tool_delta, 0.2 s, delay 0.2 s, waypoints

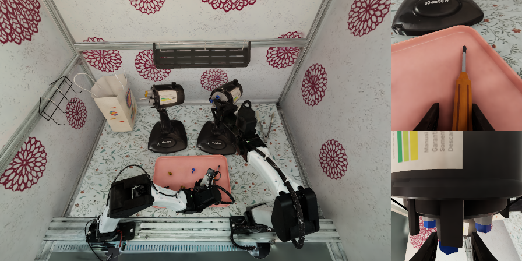R 66 558 558, -54 3 84, -17 98 -14, 40. L 43 878 356, 32 56 76, 91 3 -41, 38. Camera 894, -2 79 61, 100 3 0

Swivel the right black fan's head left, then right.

R502512496475528491499 L585485490485511497512
